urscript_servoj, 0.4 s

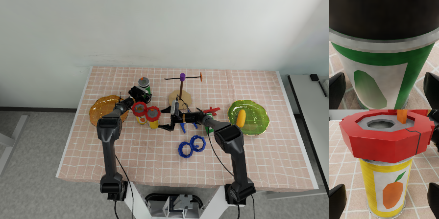R joints 28 130 -76 -77 -55 42, 376 87 84, 10 94 -34, 99 -11 0, 92. L joints 4 135 -85 66 -34 -47, 589 209 40, 75 -47 -47, -53 -85 0, 88. Camera -91 41 1034, 49 3 -87, 3 -100 -1
servoj([0.4872, 2.2646, -1.3348, -1.3511, -0.9626, 0.7333]) # right
rq_move(24) # right
servoj([0.0688, 2.3601, -1.4883, 1.1549, -0.6018, -0.8162]) # left
rq_move(35) # left

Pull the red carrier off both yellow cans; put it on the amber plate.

servoj([0.0549, 2.0834, -1.3202, 1.0581, -0.4807, -0.7486]) # left
rq_move(34) # left
